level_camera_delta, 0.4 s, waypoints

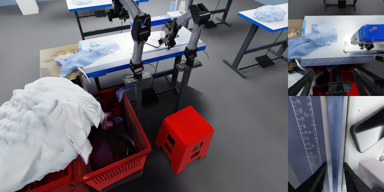R 216 795 1323, -20 95 24, -35 -30 89, 44. L -178 498 1154, -18 86 48, 94 0 35, 92. Camera 815, 1 74 67, 100 -1 0

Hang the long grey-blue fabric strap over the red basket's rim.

R498509502500500502499
